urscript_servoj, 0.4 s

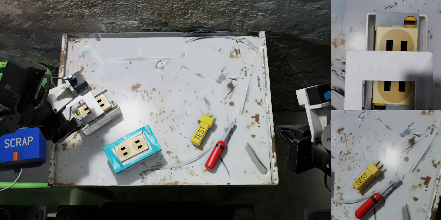R joints 55 46 41 -39 11 36, 176 -206 841, 56 47 -68, 34 -88 -33, 0. L joints -27 75 43 -32 12 24, 244 235 735, 28 -37 -89, -81 -58 -1, 70. Camera -1 -8 1504, 31 4 -95, 1 -100 -3
servoj([0.9580, 0.8067, 0.7222, -0.6817, 0.1856, 0.6317]) # right
rq_move(255) # right
servoj([-0.4717, 1.3137, 0.7449, -0.5653, 0.2129, 0.4219]) # left
rq_move(65) # left

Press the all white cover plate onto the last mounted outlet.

servoj([0.9579, 0.8036, 0.7286, -0.6887, 0.1857, 0.6332]) # right
servoj([-0.4750, 1.2806, 0.7445, -0.5742, 0.2405, 0.4435]) # left
rq_move(78) # left
